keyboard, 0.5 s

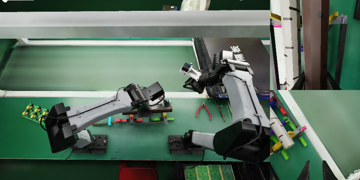R 260 593 274, -43 88 21, 55 7 83, 24. L 55 643 152, 25 97 1, 6 -1 -100, 36. Camera 773, -1 92 38, 100 2 0

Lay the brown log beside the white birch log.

L> a1 f9 s1 x36
